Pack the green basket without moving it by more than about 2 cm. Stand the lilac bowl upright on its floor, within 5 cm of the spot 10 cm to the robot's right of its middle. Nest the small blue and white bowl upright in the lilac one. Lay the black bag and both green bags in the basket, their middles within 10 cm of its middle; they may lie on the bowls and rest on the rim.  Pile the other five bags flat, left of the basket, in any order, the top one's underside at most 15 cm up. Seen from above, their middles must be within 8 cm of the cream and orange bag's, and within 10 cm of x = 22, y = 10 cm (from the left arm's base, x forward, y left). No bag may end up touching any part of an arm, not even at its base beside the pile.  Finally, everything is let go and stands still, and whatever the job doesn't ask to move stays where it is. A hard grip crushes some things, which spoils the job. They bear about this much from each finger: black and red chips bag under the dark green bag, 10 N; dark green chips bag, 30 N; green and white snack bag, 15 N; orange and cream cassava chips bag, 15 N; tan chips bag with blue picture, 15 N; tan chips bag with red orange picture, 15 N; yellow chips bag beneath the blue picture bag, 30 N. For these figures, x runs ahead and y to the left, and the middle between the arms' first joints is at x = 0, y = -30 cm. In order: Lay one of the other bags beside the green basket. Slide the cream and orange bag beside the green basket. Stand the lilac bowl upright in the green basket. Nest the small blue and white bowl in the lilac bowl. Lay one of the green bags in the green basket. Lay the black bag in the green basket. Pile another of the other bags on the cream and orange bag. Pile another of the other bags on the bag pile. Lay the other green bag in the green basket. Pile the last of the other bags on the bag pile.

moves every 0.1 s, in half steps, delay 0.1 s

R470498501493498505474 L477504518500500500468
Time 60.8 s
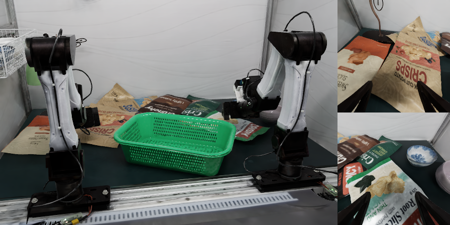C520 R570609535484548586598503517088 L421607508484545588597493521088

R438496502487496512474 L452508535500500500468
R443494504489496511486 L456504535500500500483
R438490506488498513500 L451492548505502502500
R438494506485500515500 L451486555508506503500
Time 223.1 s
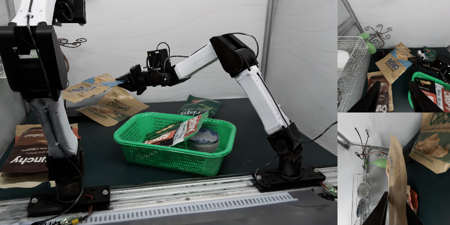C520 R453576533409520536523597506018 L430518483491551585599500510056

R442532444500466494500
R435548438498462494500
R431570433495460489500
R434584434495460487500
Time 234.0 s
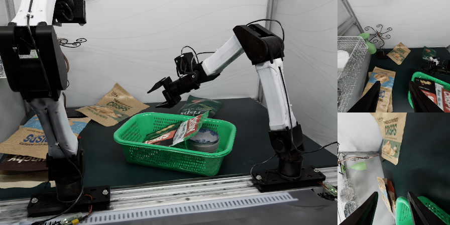C520 R489594531421550536547587483058 L430518483491551585599500510056

R584470556510546513500
R582470553510544513500
R585470554510544513500
R586468556510542513500
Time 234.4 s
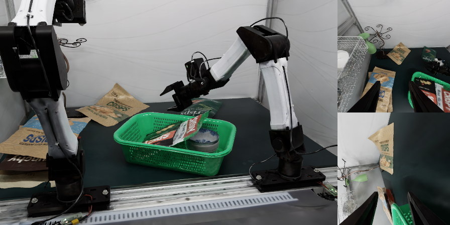C520 R501599536428549550542587474058 L430518483491551585599500510056

R590470556509544511500
R568462543511532511500
R567462542510530509500
R572464544510528509500
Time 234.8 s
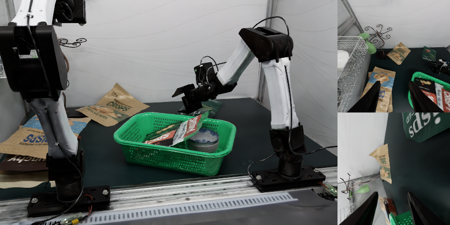C520 R512602542437548561535588467058 L430518483491551585599500510056

R589472548508532510500
R578472542508528508500
R577472540509524507500
R577470540509520507500
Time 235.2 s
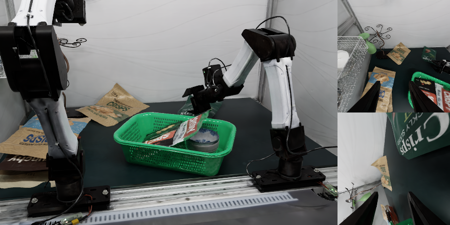C520 R522604547444548568530588463058 L430518483491551585599500510056

R589478543509520507500
R575478536507516506500
R569482532507514506500
R569490530506510504500
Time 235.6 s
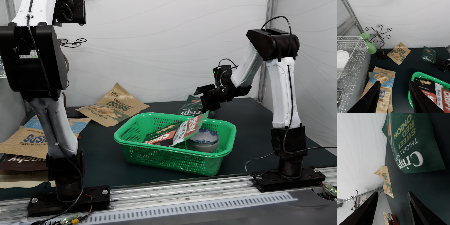C520 R535604553451546574525589462058 L430518483491551585599500510056

R581500534504512505500
R571502529503510503500
R554520521503506501500
R538526514502504499500
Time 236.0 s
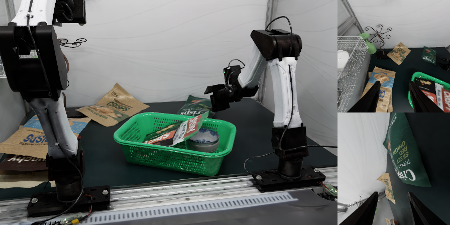C520 R546605558455544578520590461058 L430518483491551585599500510056

R533532512
R533526512
R524516512
R516510508506502500500
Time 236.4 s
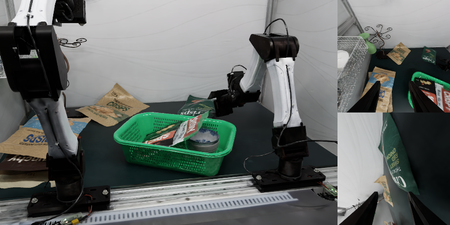C520 R550611559456545578519589459058 L430518483491551585599500510056

R511508506506502500500
R510510504
R510510504
R511508506
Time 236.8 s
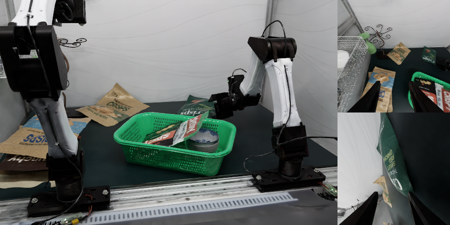C520 R550614559456545578519589460058 L430518483491551585599500510056

R513508505
R513502505
R512498504
R512494504
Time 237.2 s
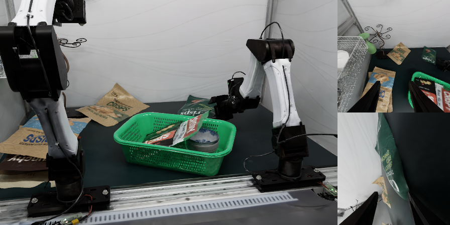C520 R550617559456544578519590460058 L430518483491551585599500510056

R512494504
R512494504
R512496504
R510496504
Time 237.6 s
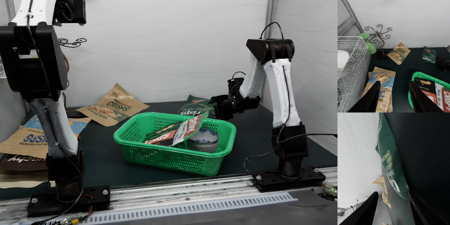C520 R551616559456544579519590461058 L430518483491551585599500510056

R510496502
R510496502
R510496502
R510496502
R510496502
R508496503
R503496503
R501496502
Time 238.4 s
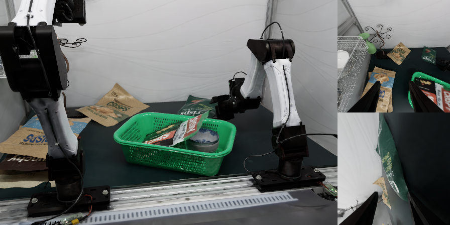C520 R552617560457544579519590461058 L430518483491551585599500510056

R501496502
R501496502
R500496500
R500496500
R501496502
R501502502
R501508502
R501512502
R500518500
R500518500
